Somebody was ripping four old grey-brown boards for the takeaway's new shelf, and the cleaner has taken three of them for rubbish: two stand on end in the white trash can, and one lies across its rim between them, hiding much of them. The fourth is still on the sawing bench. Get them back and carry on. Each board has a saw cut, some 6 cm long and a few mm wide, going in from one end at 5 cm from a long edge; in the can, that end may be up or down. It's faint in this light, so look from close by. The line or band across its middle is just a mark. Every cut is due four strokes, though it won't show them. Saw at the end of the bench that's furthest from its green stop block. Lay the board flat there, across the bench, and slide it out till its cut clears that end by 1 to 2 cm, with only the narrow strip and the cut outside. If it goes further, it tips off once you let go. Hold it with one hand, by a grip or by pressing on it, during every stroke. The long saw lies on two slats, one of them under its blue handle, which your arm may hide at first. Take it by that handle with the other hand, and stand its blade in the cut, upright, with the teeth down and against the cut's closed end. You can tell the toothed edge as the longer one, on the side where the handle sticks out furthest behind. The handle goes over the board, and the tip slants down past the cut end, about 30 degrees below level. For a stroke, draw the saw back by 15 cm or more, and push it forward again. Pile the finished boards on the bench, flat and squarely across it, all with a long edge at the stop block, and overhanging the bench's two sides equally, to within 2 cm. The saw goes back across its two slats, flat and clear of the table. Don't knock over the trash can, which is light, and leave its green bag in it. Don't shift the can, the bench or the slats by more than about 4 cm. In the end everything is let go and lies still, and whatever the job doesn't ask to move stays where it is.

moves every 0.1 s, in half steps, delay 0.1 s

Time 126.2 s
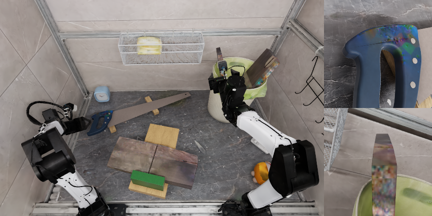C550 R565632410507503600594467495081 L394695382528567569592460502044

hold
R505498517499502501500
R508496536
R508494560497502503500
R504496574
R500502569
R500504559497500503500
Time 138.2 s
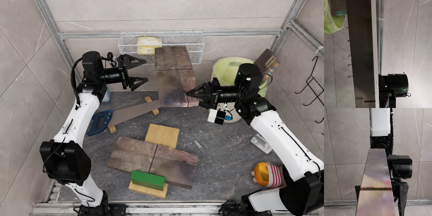C550 R518608349400501494499400503019 L482608381598501522501400503080

R501494499
R501494499
R501494499
R501496499
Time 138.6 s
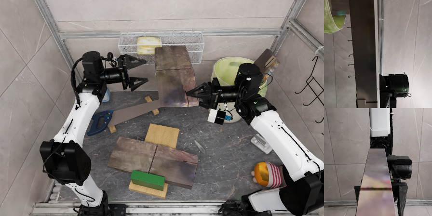C550 R518608349400500494499400502019 L482608381598501522501400503080

hold
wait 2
L518504508499496499500
L534508518499492499500
L553512523496492498500
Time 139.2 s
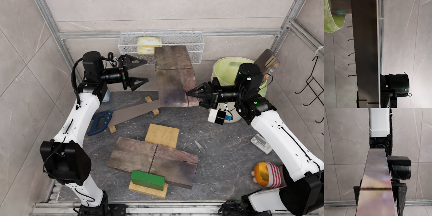C550 R518608348400500494499400502019 L483608381598501521501400503080

L559516527493490498500
L559512530492488497500
L561504529493488498500
L553492523497492497500
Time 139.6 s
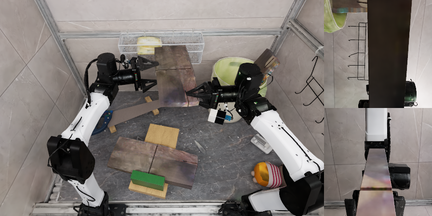C550 R518608348400500494499400503019 L494611383598502521501400507080

L546488515500494497500
L525494513497494497500
L508496512497494497500
L498494513499494499500
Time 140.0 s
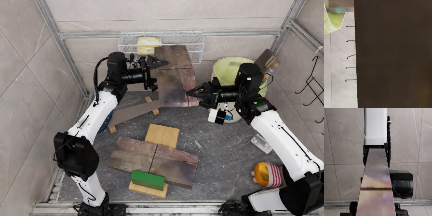C550 R518608348400500494500400502019 L502611384598502520501400507080

L495494512500494497500
L495494510500494497500
L495498510499494499500
L494498508
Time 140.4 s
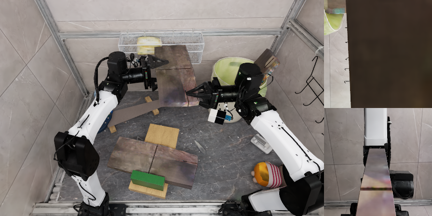C550 R518608348400500494500400502019 L502610384598502521500400507080

L495500507
hold
hold
hold
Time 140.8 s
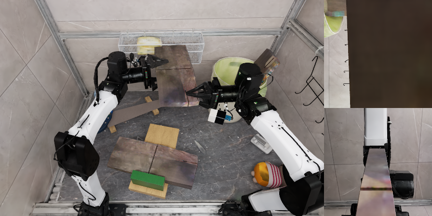C550 R518608348400500494500400502019 L502610385597501523500400508080

hold
L501502499500500500460
L501500499500500500460
L500502500500500500460
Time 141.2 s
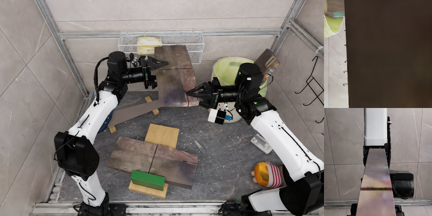C550 R518608348400500494500400502019 L502610385597501523500400508051

L499502499500500500460
L500502500500500500469
L501504499496500501482
L500506497496500501482
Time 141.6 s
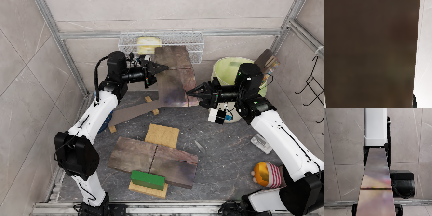C550 R518608348400500494500400503019 L502609385597501523499400506019

L499506499496500501482
L499506499
L500506500
L501506499
L499506499
L499504499
L499504499
L501506499
L501504499
L500504500
L499504499
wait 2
R500502500503500500540
R500504500504500502540
R499512501496500498540 L500494500
R497534511473500494523 L500466500526500496490
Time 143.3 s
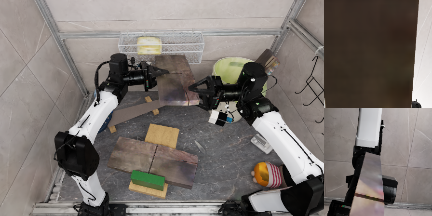C550 R518604347400498494503401488060 L502615385597506522502402521019

R499544514464500492517 L500458500534500496490
R499552517457500490507 L500458500533500495490
R526556520451508490500 L500460500531500496490
R553552523448516490500 L500460500527500494490
